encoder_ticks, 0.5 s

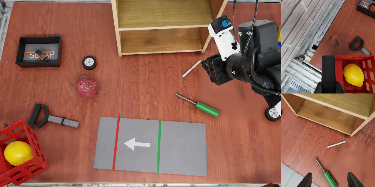R joints 18 81 78 -47 -4 -5, 360 -173 250, 58 27 -77, 42 -91 0, 50. L joints 70 54 78 -88 20 35, 113 441 289, 46 27 -85, 50 -86 0, 18. Camera 22 22 855, 37 0 -93, 0 -100 0
2257,2969,2933,1517,2004,1990,50,2846,2665,2935,1050,2276,2445,18

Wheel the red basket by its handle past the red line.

2257,2969,2933,1517,2004,1990,51,2933,2725,2901,1196,2404,2494,0
